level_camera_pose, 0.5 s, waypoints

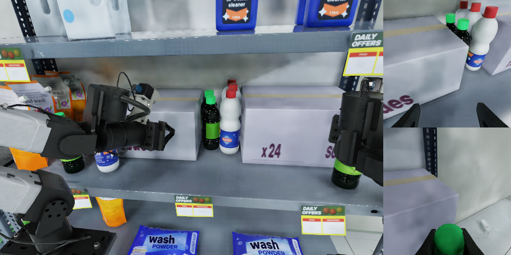R 394 230 471, 64 7 77, 77 -6 -64, 31. L -93 255 521, 49 33 81, 86 -2 -52, 70. Camera 410, -2 43 90, 100 4 0
R599558368564507577577494436031 L477564380549533581586498448070

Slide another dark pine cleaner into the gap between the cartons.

R547550379532504595595503467000 L434550379528509595596500472070
